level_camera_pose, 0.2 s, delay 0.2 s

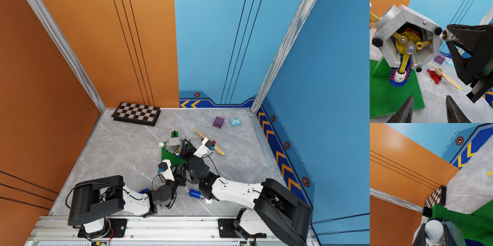R 4 595 377, -22 7 97, 50 87 5, 21. L -27 672 297, 37 5 93, 82 -48 -30, 43. Camera 796, -1 77 64, 100 1 0
R501649344478507597550587505021 L493668324537505593582452470043

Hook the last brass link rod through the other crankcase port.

R500648344478507597550587505000 L493668324537505593582452470044
